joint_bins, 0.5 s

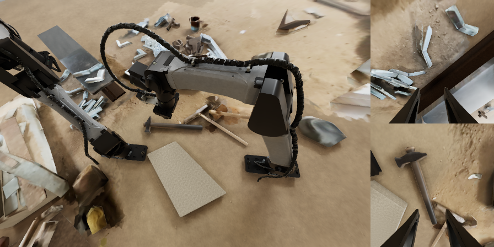R joints 70 126 114 -70 2 -7, 164 121 113, 9 13 -99, 97 -23 6, 49. L joints 52 136 138 -82 3 -52, 313 689 143, 15 10 -98, 96 23 17, 44. Camera -88 -4 575, 40 9 -91, 11 -99 -6

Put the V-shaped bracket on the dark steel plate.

134 160 172 116 123 115 134 133 143 132 138 121 160 122
